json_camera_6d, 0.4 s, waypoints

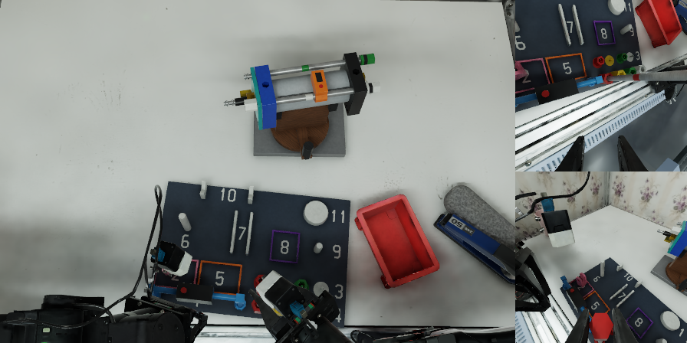R 8 162 733, -65 -50 57, 71 -66 24, 19. L -97 214 788, 51 5 86, 85 12 -51, 28. Camera 990, 1 -34 -94
{"right": {"position": [0.008, 0.162, 0.733], "rotation": [-0.263, -0.562, -0.784, 0.711, -0.662, 0.237], "gripper": 0.019}, "left": {"position": [-0.097, 0.214, 0.788], "rotation": [0.131, -0.991, -0.021, 0.852, 0.123, -0.508], "gripper": 0.028}}

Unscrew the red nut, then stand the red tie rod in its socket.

{"right": {"position": [0.008, 0.163, 0.743], "rotation": [-0.236, -0.560, -0.794, 0.718, -0.651, 0.246], "gripper": 0.016}, "left": {"position": [-0.097, 0.214, 0.788], "rotation": [0.131, -0.991, -0.022, 0.853, 0.123, -0.508], "gripper": 0.027}}
